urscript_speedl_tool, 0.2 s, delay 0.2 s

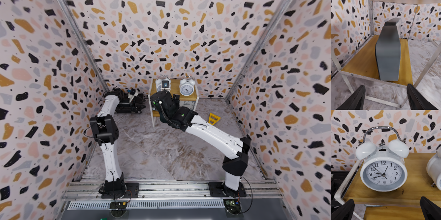R 4 415 446, -4 27 96, 100 -1 5, 92. L -141 572 536, 97 18 15, 17 -8 -98, 64. Camera 791, 1 77 64, 100 -2 0

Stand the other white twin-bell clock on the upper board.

halt
